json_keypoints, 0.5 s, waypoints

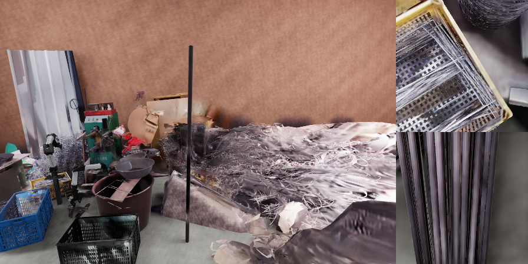R -205 16 91, 1 0 -100, 92 -39 1, 87. L 277 355 694, 47 1 -88, 0 -100 0, 95. Camera -2707 -1062 1608, 95 -19 -24, -19 -98 0
{"right": {"points": [-206.9, 15.8, 211.2, -254.3, 36.3, 90.5, -155.9, -4.8, 91.9]}, "left": {"points": [220.8, 353.8, 799.9, 277.6, 297.3, 693.8, 277.1, 411.9, 694.3]}}

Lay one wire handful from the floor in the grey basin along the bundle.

{"right": {"points": [-209.0, 22.9, 158.7, -251.9, 42.1, 38.2, -163.7, 3.3, 39.2]}}
